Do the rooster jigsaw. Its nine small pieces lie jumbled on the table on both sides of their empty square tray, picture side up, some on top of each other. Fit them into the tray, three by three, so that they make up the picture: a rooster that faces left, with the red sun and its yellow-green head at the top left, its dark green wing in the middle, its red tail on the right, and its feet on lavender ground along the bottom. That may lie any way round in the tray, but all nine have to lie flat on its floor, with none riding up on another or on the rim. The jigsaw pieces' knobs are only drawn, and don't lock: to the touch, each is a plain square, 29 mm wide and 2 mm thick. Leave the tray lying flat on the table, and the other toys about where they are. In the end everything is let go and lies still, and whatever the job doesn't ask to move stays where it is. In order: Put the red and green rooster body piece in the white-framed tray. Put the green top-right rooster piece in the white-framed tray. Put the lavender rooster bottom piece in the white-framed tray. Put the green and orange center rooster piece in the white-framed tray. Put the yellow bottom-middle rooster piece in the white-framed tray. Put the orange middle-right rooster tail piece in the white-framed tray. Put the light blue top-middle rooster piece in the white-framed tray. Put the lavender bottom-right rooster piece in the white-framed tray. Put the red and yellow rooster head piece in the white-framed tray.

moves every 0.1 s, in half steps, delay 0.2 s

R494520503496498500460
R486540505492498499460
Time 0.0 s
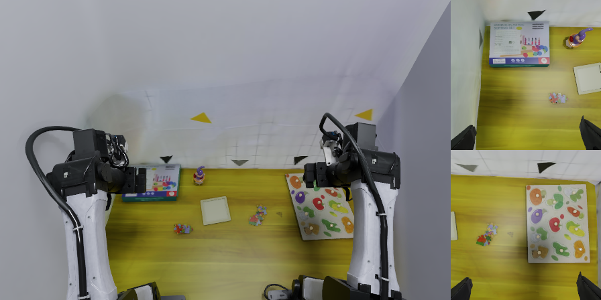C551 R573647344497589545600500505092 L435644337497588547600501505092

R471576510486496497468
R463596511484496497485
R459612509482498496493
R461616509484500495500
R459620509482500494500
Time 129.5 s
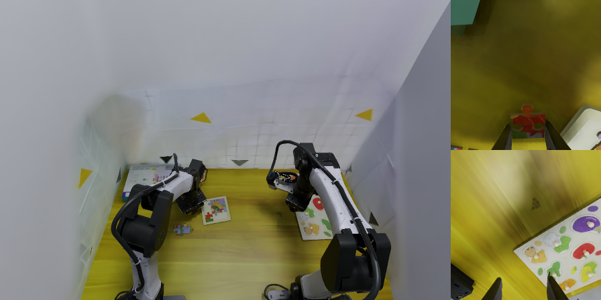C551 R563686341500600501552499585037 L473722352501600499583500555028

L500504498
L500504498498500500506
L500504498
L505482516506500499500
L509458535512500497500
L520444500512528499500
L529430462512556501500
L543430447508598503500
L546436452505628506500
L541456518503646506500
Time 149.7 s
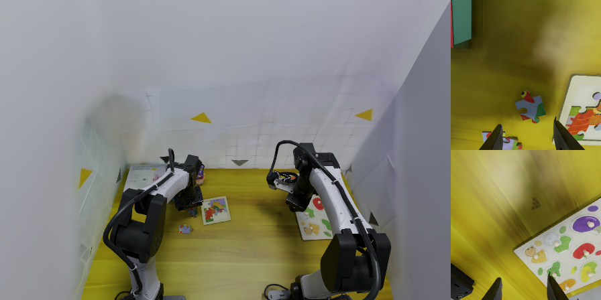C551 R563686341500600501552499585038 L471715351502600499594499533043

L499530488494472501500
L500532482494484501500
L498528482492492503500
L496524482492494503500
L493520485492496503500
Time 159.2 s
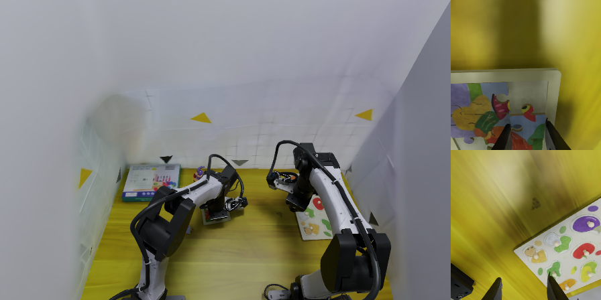C551 R563686341500600501552499585038 L496721345498600499519500402028

L500498502500500500511
L500500502500500500505
hold
hold
hold
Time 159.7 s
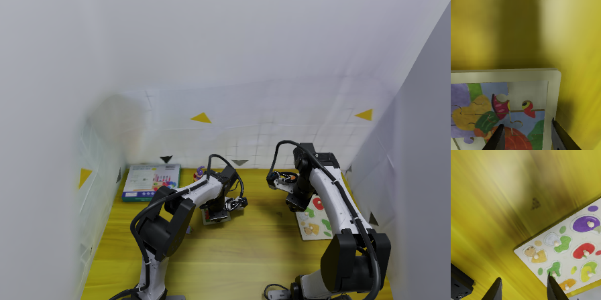C551 R563686341500600501552499585038 L496721345498600499519499402039

L509474517506500497500
L517452532513500493500
L502434522513484491505
L483424507511468493505
L450422478507444493500
L425426463507428493500
L398456445500414496500
L393484439496410498500
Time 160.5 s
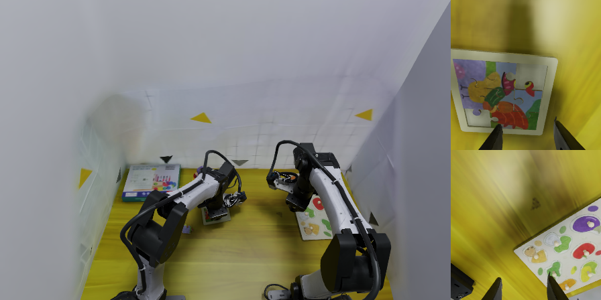C551 R563686341500600501552499585038 L493713343499600502534502406044

L404510444494410497500
L418522451496410500500
L452522476500410498500
L474518494504408498500
L487510507506412497500
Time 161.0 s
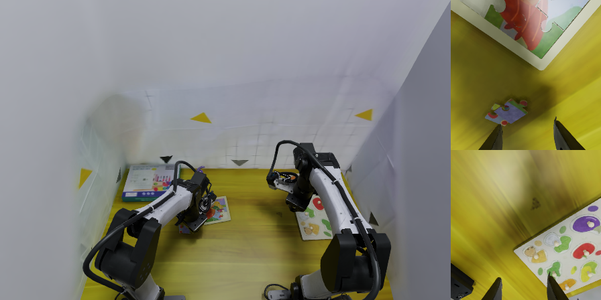C551 R563686341500600501552499585038 L475713332498600496575499434044

L487508507504414498500
L485508507504428498500
L486510505504440498500
L486512503502460498500
L486512503502476498500
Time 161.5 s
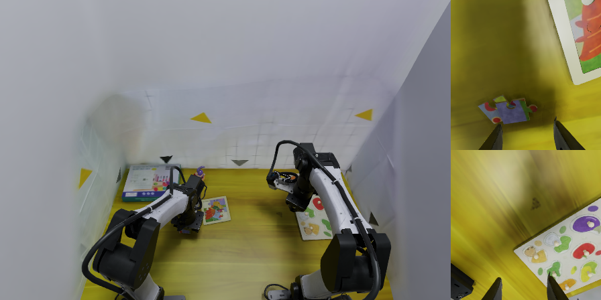C551 R563686341500600501552499585038 L472717332499600497598500481044

L490506503502488498500
L492504499500492500500
L494502499
L494502499
L494502499
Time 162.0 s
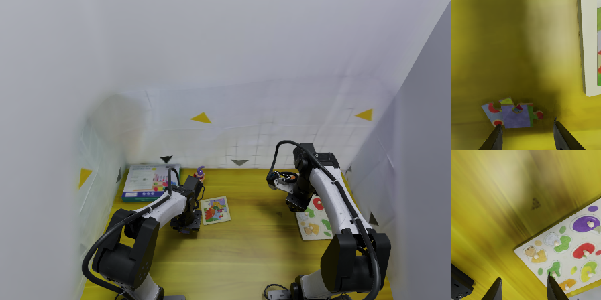C551 R563686341500600501552499585038 L471719332500600498600500493044

L494500499
L494500501
L496500502
hold
hold
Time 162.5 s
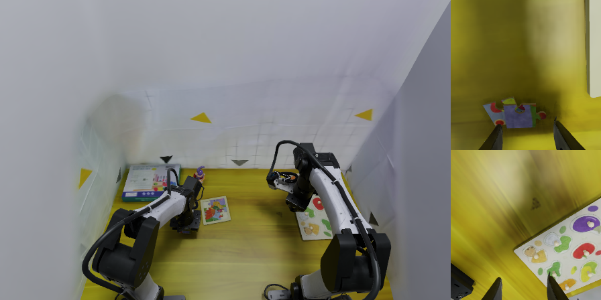C551 R563686341500600501552499585038 L470719332500600498600500495044

hold
hold
L496504502
L492510503
L492514501
L494516499
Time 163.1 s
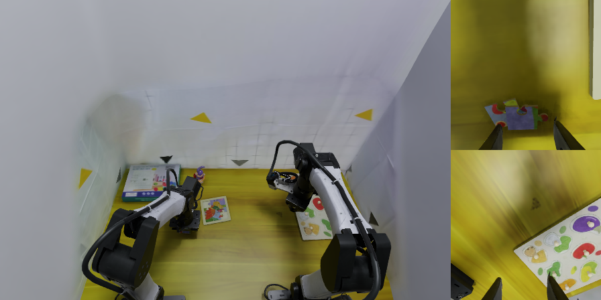C551 R563686341500600501552499585038 L470720332500600498600500496044

L496514498
L498512496
L500508498
L500506498
L500506498
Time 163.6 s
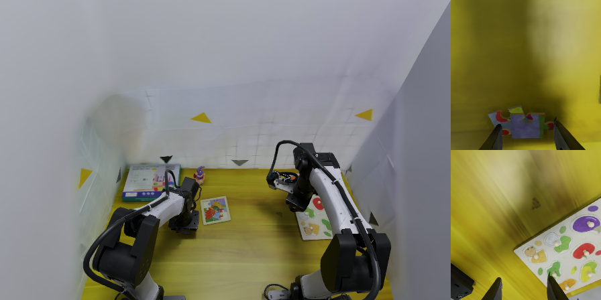C551 R563686341500600501552499585038 L469721333500600499600499497044

L500504498
L500504498
hold
hold
hold
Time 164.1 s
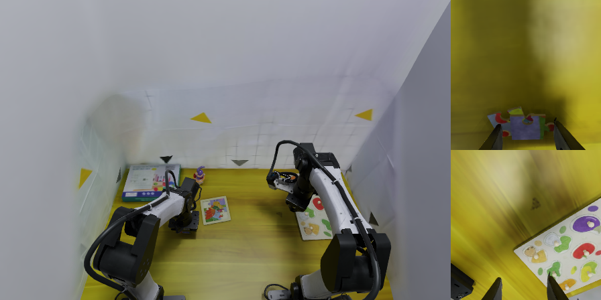C551 R563686341500600501552499585038 L469722332500600499600500497044

L500502498500502500480
L500502498500502500480
L502502498500500498491
hold
hold
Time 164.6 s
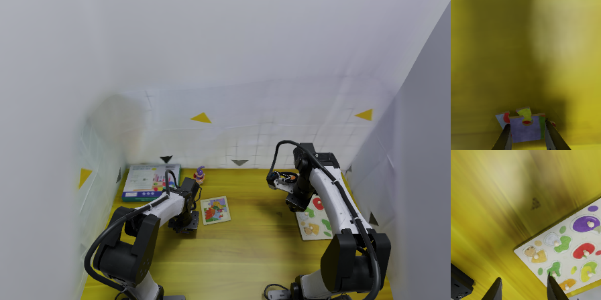C551 R563686341500600501552499585038 L468722333499600499600501495028

hold
L502502496498500498506
hold
L509482517506500497500
L513460535512500495500
L522454548512516495500
L529446561510532497500
L540446578508554501500
L547448588506570503500
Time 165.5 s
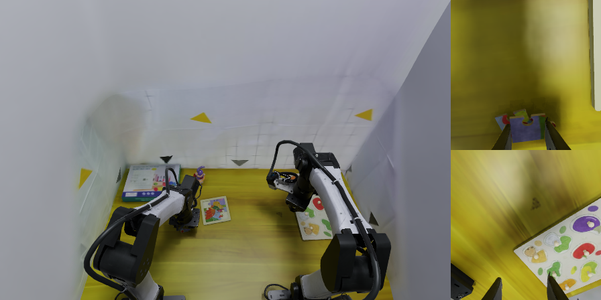C551 R563686341500600501552499585038 L470719336501600501600499492028

L556456601504584504500
L561462604504590504500
L556476593502592502500
L549482581502594502500
L534488549502594500500
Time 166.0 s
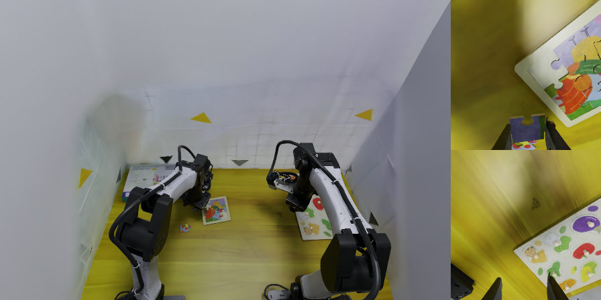C551 R563686341500600501552499585038 L478714353499600498587500451028

L526492526504594500500
L519494508504590500500
L518494506504586498500
L516496503504570498500
L516500501504558498500
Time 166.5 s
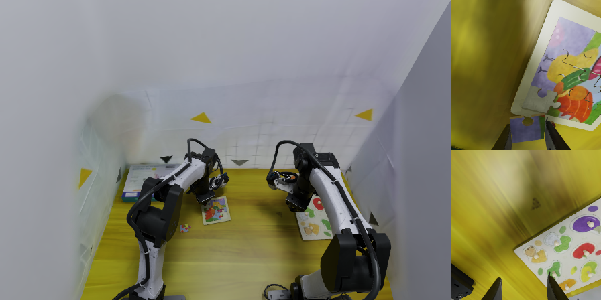C551 R563686341500600501552499585038 L482716359498600497548498412028

L516506499504538498500
L515510493502522500500
L511504493500512500500
L508498495500506500500
L508496499
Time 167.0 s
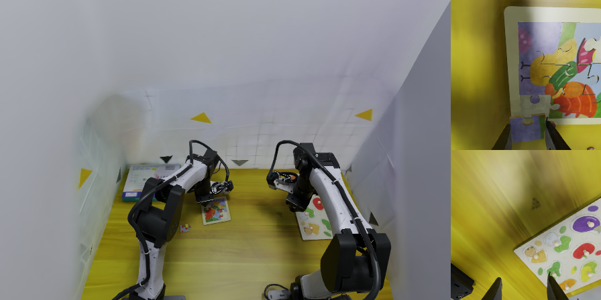C551 R563686341500600501552499585038 L483718359498600499523499403028

L508496499
L508496499
L506496499
L506496499
L504496500
L502496500
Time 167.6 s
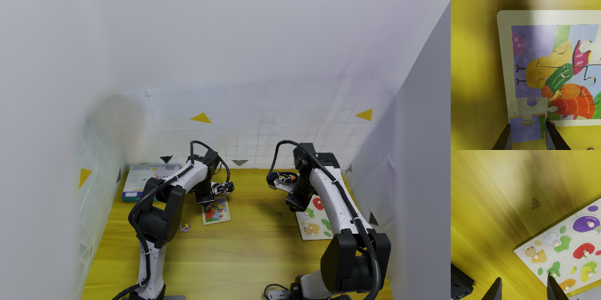C551 R563686341500600501552499585038 L484718358498600499520499402028

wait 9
L504502498502502498500
L508508497502502496500
L510512495
L509514493
L504510494
L500508496
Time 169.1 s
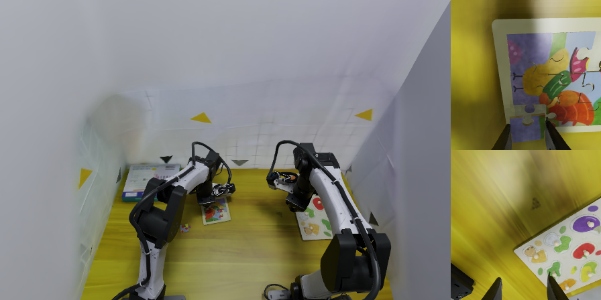C551 R563686341500600501552499585038 L485719358499600500519500402028

L500508498
L500506498
L500506498
L498506498
L500506498
L498504496
L498504498
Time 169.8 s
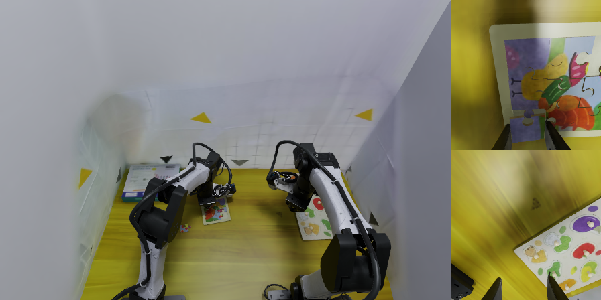C551 R563686341500600501552499585038 L486720358499600500519500402028

hold
hold
hold
L500500500500500498514
L498500500500500498511
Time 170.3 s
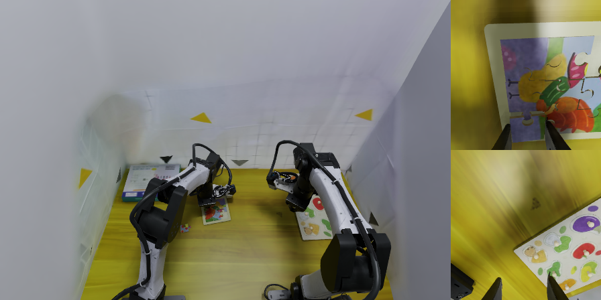C551 R563686341500600501552499585038 L486721358500600499519500402028

L498498500500500498505
hold
L500496502
L500496502
L507472517508500497500
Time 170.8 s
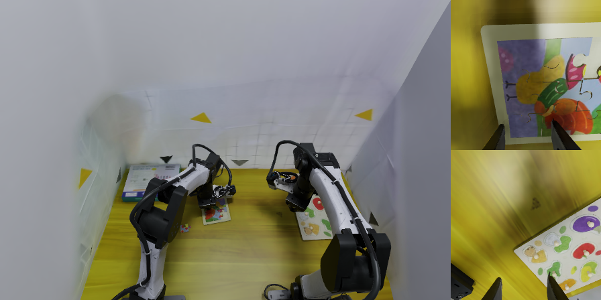C551 R563686341500600501552499585038 L486721357500600499519499402039

L513448531514500495500
L501430514512500495505
L486412495512500497505
L464416457510500499500
L442434427506498501500
L422474401498498504500
L417500393494498505500
